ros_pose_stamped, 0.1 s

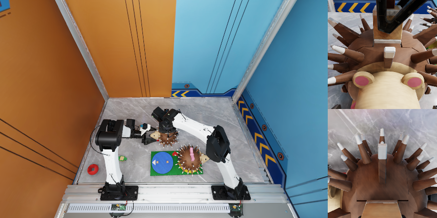R 346 40 117, 35 1 -94, 5 -100 0, 31. L 342 123 53, 5 -98 -17, -100 -5 1, 85. Camera -124 56 884, 65 0 -76, 0 -100 -1
right_pose: {position: {x: 0.3460, y: 0.0395, z: 0.1175}, orientation: {x: -0.984, y: -0.023, z: -0.176, w: 0.002}}
right_gripper: {position: 0.0313}
left_pose: {position: {x: 0.3424, y: 0.1226, z: 0.0529}, orientation: {x: 0.555, y: -0.525, z: 0.466, w: 0.446}}
left_gripper: {position: 0.0850}

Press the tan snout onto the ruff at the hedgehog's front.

right_gripper: {position: 0.0000}
left_pose: {position: {x: 0.3401, y: 0.1365, z: 0.0576}, orientation: {x: 0.552, y: -0.528, z: 0.469, w: 0.445}}
left_gripper: {position: 0.0846}
